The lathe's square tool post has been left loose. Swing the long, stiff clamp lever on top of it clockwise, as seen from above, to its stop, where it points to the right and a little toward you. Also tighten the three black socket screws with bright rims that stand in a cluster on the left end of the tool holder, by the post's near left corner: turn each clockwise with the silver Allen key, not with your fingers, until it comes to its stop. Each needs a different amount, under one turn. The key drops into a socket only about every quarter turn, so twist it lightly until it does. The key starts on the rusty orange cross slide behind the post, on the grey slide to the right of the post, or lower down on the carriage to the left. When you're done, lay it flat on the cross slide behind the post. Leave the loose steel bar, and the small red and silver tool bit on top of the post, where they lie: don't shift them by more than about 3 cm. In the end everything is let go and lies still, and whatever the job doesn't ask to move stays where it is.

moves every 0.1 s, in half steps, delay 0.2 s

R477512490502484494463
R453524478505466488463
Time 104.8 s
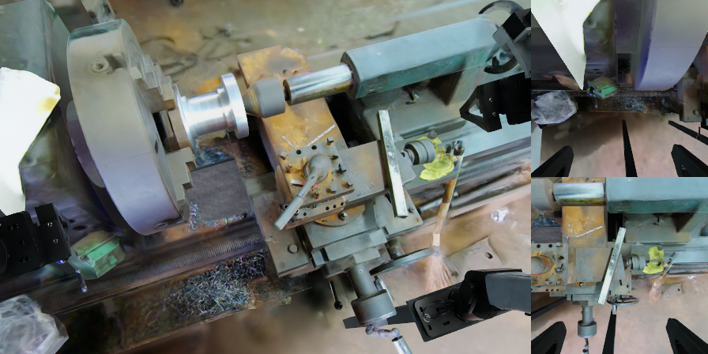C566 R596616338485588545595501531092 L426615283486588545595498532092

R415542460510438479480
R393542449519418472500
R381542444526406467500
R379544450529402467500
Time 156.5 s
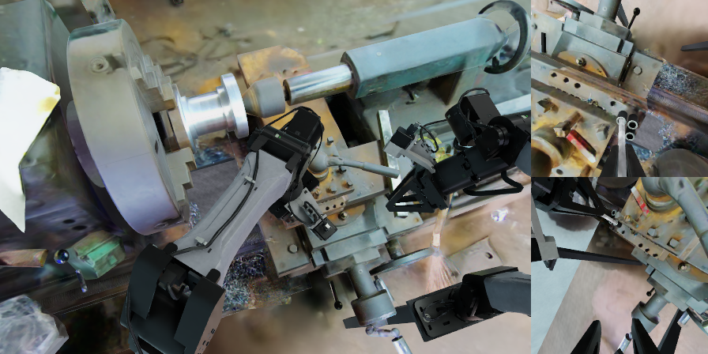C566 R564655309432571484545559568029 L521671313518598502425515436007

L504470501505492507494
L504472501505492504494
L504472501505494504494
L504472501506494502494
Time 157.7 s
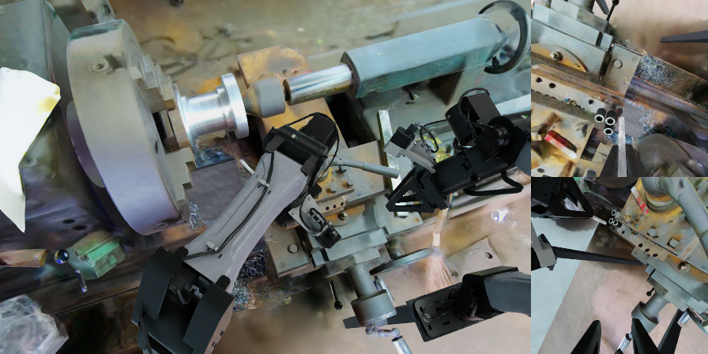C566 R564655309432571484545559568029 L517669309502600499426501433007

L533486535517502483494
L532488533516502485494
L527490529515502486494
L524490524513502488494
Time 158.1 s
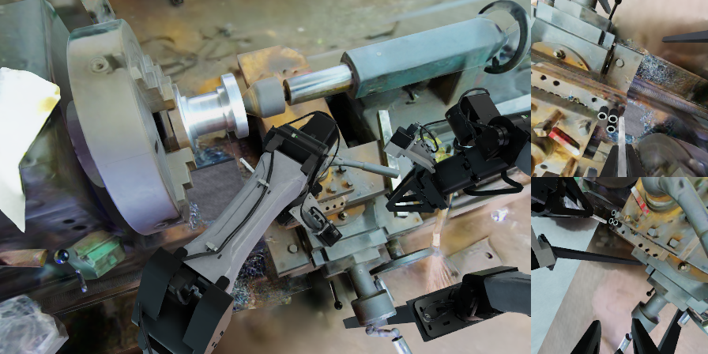C566 R564655309432571484545559568029 L518668310504600501426504433007

L520492517509502489494
L513492509507502492494
L509494502
L505496497
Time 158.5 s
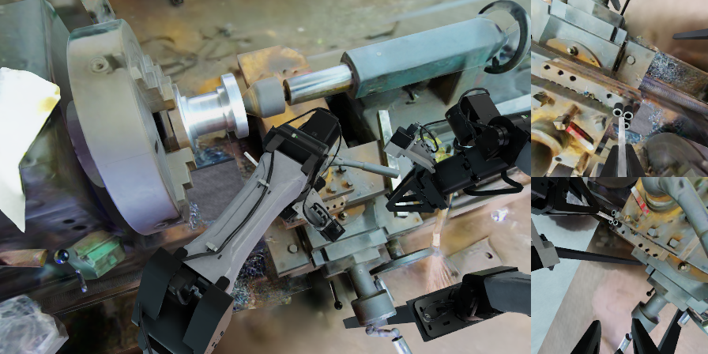C566 R564655309432571484545559568029 L520668313507600506426509433007

L502500494
L498504493
L497506495
L495506496
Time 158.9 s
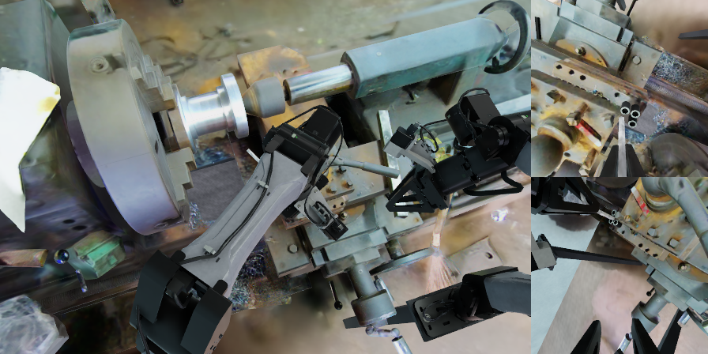C566 R564655309432571484545559568029 L522666314510599508426513434007

L495506496
L494506495
L495506496
L497504497
hold
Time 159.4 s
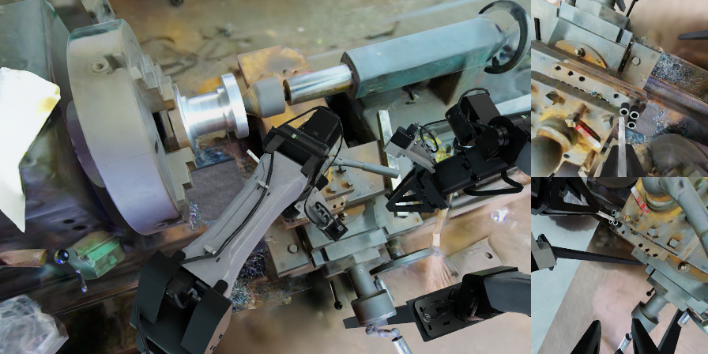C566 R564655309432571484545559568029 L521667313509599507426512434007

hold
L498492499497458500494
L498484499496416499494
L500476497495382496494
L500468497498364496494
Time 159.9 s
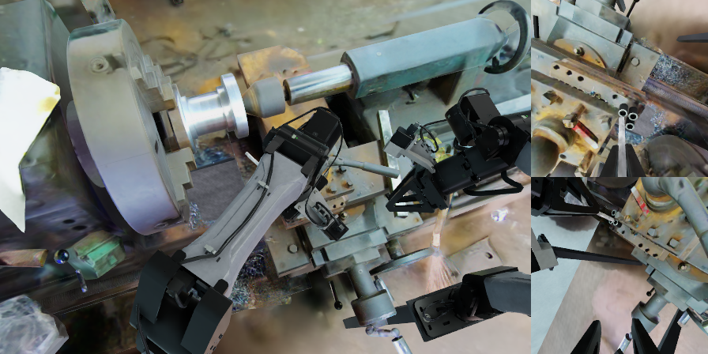C566 R564655309432571484545559568029 L521667313509599507431512428007

L497468500501354496494
L495470503504348495494
L492476506505346494494
L489482506507344492494
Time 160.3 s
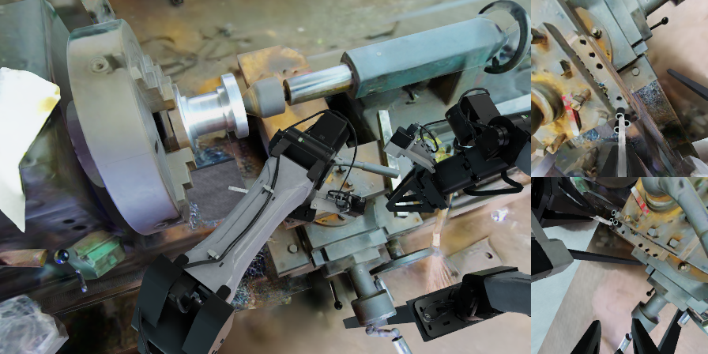C566 R564655309432571484545559568029 L523665312508599509493509401007

L488488508508344491494
L488492508508344491494
L489496509512344489494
L492498512513344488494
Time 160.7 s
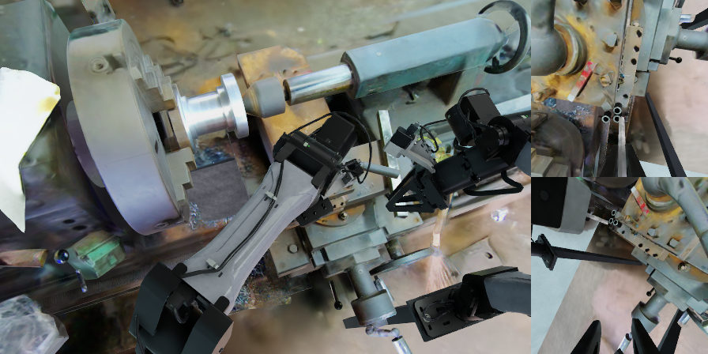C566 R564655309432571484545559568029 L523663311505599513561507421007

L491498513516344485494
L491494516520344483494
L490492518523344480494
L493490520525344477494
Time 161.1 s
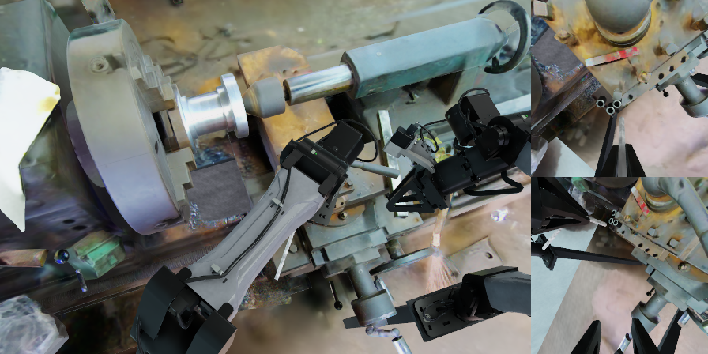C566 R564655309432571484545559568029 L523664309499599515598503481007

L494496522527346476494
L494500522528346474494
L493504523529346473494
L493506523531346471494
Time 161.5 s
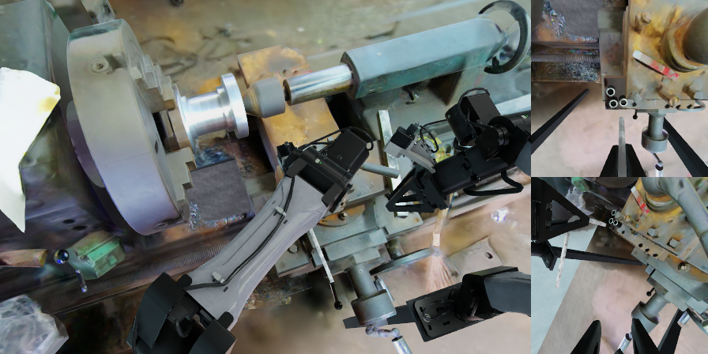C566 R564655309432571484545559568029 L523665308497598519590495542007

L495504524528386480494
L493502526523426489494
L492498525520460496494
L490494523518476500494
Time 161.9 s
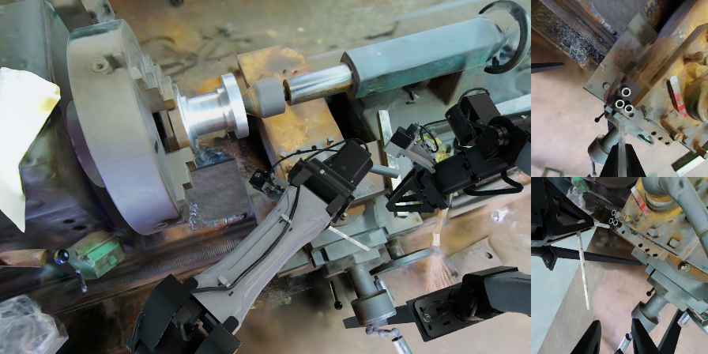C566 R564655309432571484545559568029 L523667308494597523547483586007

L490492521516486503494
L492490522514490505494
L492490522513492506494
L490490521513494506494
